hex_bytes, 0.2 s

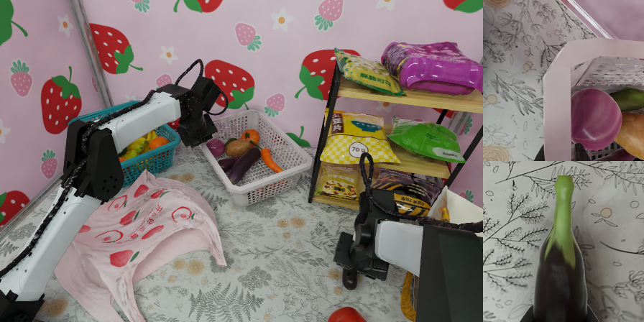R 249 595 369, 9 91 41, 92 8 -39, 31. L -128 521 738, -2 83 55, 87 -26 41, 18. Camera 615, 0 63 78, 100 0 0

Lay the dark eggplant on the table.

80A7FB7FE800800800BDB800800800800800800DBA
